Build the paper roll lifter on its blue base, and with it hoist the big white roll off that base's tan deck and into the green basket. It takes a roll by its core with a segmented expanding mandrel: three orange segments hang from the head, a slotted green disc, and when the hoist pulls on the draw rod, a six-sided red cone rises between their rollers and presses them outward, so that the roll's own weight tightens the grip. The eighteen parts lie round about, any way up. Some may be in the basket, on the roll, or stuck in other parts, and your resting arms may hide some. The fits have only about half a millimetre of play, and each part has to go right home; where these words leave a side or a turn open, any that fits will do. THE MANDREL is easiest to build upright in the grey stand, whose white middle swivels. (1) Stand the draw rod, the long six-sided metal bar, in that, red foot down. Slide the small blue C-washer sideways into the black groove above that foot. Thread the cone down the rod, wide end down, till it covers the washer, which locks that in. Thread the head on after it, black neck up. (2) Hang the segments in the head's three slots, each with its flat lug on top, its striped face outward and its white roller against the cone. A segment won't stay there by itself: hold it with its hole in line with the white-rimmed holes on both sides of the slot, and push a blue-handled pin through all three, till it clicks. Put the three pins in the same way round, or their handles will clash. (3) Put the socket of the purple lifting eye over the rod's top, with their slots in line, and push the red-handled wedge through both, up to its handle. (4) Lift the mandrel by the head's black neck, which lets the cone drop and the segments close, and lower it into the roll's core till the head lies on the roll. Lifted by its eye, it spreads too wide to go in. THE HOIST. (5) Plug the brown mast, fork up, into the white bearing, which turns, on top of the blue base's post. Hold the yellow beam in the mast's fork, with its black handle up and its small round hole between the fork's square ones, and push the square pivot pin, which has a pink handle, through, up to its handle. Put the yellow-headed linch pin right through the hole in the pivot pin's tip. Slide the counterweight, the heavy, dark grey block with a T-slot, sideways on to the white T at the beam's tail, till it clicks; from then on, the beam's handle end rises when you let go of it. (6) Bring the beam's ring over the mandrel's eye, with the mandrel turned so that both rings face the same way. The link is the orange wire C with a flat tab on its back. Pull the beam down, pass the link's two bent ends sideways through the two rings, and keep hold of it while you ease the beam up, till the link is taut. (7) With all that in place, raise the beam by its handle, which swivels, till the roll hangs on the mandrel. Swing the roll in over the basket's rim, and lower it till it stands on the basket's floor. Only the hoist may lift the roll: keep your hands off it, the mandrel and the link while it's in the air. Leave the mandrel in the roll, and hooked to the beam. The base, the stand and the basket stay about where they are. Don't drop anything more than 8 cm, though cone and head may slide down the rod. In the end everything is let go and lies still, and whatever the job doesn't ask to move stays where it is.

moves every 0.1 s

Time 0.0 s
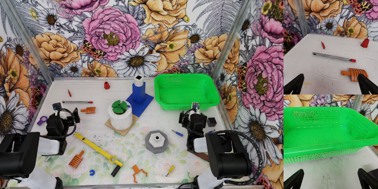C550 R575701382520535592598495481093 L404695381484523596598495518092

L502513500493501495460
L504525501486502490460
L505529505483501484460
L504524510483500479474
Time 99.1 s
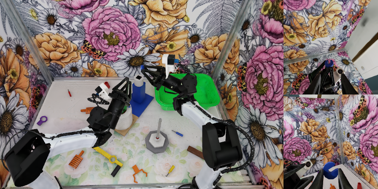C550 R506623384410469532528515595025 L492628372537458583481409462034

R506491499506500501490 L523498497500508494500
R505491499507500501490 L524500497500508496500
R505491499507500501490 L523501497500507497500
R505492499506501501490 L520499497501507498500
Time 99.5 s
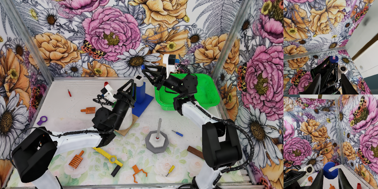C550 R507623384410469531528514595025 L497631372540459582478409465034

R503492499505500501490 L515492499502505497500
R501492499504500501490 L510488501502504496500
R500494499 L508484503503503496500
R500496500 L507485504503502496500
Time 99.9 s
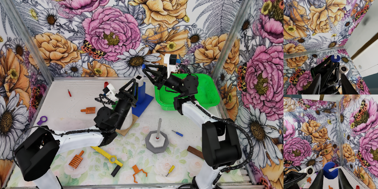C550 R507622384411467530528511595025 L499630373540458581476409465034

R500497500 L506486506503502497500
L506490505502502497500
L505491503502502498500
L504492502502502498500
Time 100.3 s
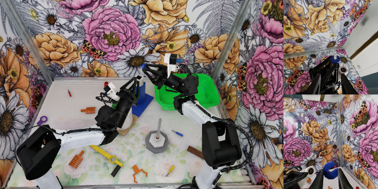C550 R507621384411466529528510596025 L500629373540457581475410464034

L504493502502502498500
L504493502
L504493502
L503494502
L501496501
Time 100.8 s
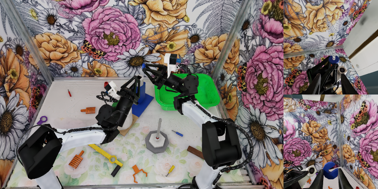C550 R507621384411466529528510596025 L501628374541455580474411463034

L501498500
hold
hold
hold
L508504507498500504500
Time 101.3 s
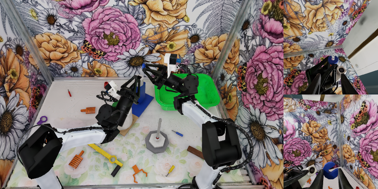C550 R507621384411466529528510596025 L501627374541455579473411463034

L515507514497501507500
L514508513497501507500
L512504516497500506500
L510497517499499504500
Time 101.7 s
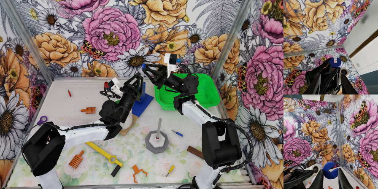C550 R507621384411466530528510596025 L504626377542456579474410464034

L508488517501499502500
L506486515501499501500
L504491511501499501500
L503496508
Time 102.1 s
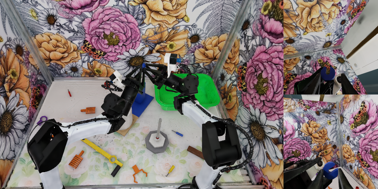C550 R507621384411466530528510595025 L506620382541452578472413460034

L503501506
L501502504
L501502503
L500502502
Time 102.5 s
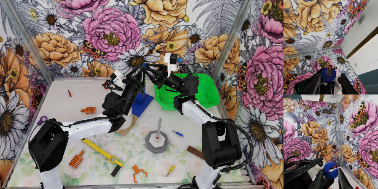C550 R508620384411466530529510595025 L506620382541452578473412460034

L500502502
L500502502
L500502502
L500502502
hold
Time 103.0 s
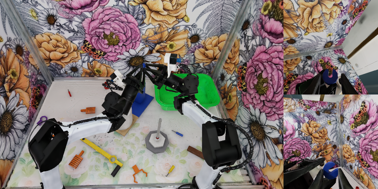C550 R507621384411466530528510595025 L506620383541453578474412461034

hold
hold
hold
L500498499
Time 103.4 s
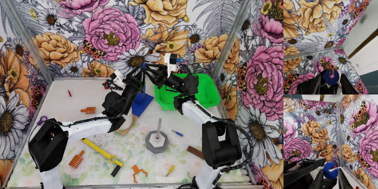C550 R507621384411466530528510595025 L506621383542454578474411461034

L500498499
L500498499
hold
hold
L500499499500500499465
